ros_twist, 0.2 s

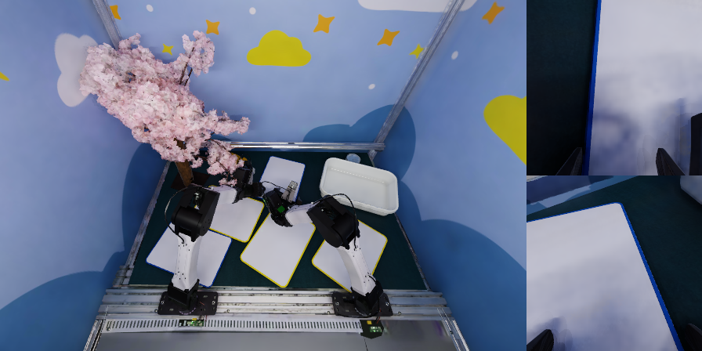R 462 -79 18, 85 -34 -41, -44 -88 -17, 96. L 486 68 26, 53 -50 -68, -25 -86 44, 55. Camera -126 55 888, 63 -1 -78, 0 -100 1

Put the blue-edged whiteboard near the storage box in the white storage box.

right_twist: {linear: {x: 0.002, y: -0.011, z: 0.040}, angular: {x: 0.09, y: 0.30, z: 0.02}}
right_gripper: {position: 0.096}
left_twist: {linear: {x: 0.001, y: -0.001, z: 0.002}, angular: {x: 0.00, y: 0.00, z: 0.00}}
left_gripper: {position: 0.056}
